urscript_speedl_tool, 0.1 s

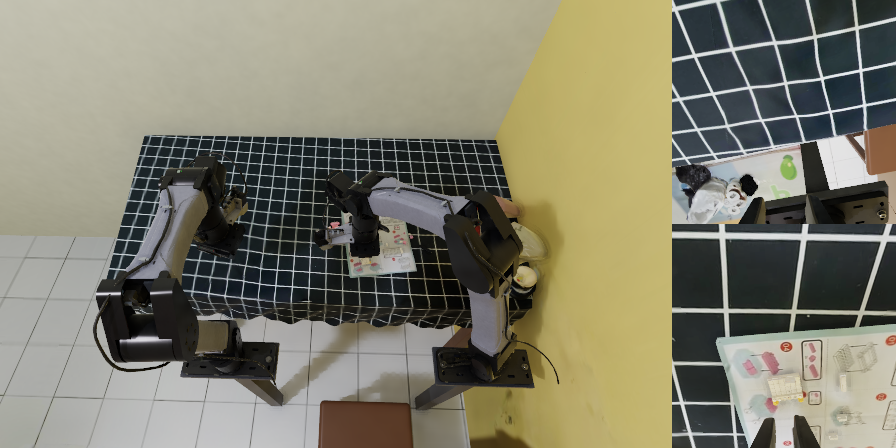R 59 825 427, 2 100 0, -2 0 100, 12. L -251 742 382, 0 100 -1, 96 0 -28, 26. Camera 879, -1 85 52, 100 1 0

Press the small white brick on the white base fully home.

speedl(in_tool([-0.004, -0.001, -0.001, 0.00, 0.00, 0.73]), a=5) # right
rq_move(219) # right
speedl(in_tool([0.000, 0.000, 0.000, 0.00, 0.00, 0.00]), a=5) # left
rq_move(182) # left
